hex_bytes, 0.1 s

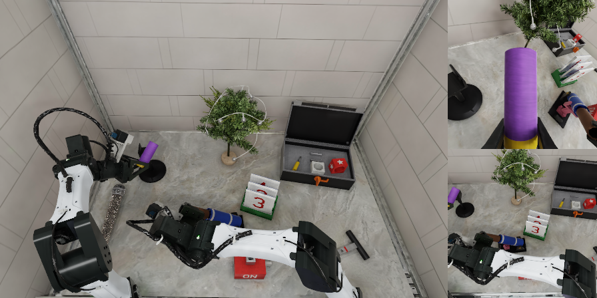R -112 748 385, -19 53 83, -48 68 -55, 32. L -255 682 508, 68 48 55, 72 -32 -62, 32. Camera 922, 1 76 65, 100 -1 0

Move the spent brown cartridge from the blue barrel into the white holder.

7DC8007F7800800800D4A800800800800800800D51
